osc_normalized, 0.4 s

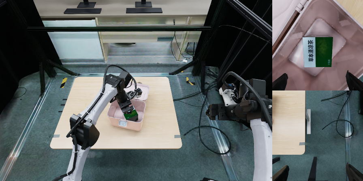R 274 -357 315, 48 1 -87, -1 -100 -2, 92. L 421 65 154, 8 -21 -97, -91 -42 2, 92. Camera -51 7 866, 64 0 -77, -1 -100 -1

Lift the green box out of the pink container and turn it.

[0.000, 0.000, 0.000, 0.000, 0.000, 0.000, -1.00, -0.011, -0.019, -0.338, 0.047, 0.106, 0.022, -1.00]
